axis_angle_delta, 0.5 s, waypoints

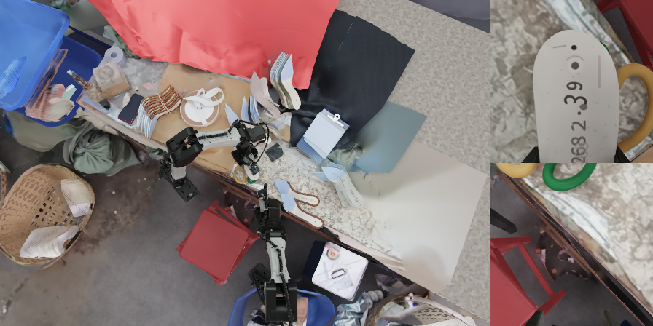R 211 -38 54, 24 49 -84, 91 -42 2, 38. L 285 151 54, -13 -36 -93, -97 23 5, 45. Camera 75 -70 1344, 15 17 -97, 74 -67 0

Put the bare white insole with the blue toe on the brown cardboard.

right position: -0.3 7.9 0.9; rotation: 0.31 -0.27 -0.91 17.6; gripper: 3.2
left position: -2.7 6.6 1.3; rotation: 0.59 -0.68 0.44 3.9; gripper: 0.0
